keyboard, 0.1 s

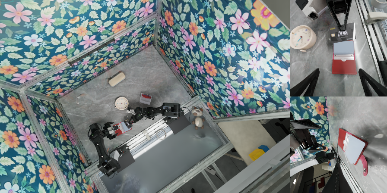R -139 1302 47, -76 40 -51, 32 92 23, 1. L -266 1278 -4, 54 78 33, 42 9 -90, 95. Camera 1388, 0 98 21, 100 0 0

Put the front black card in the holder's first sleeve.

R> a6 f2 s9 k1 e1 j1 x1
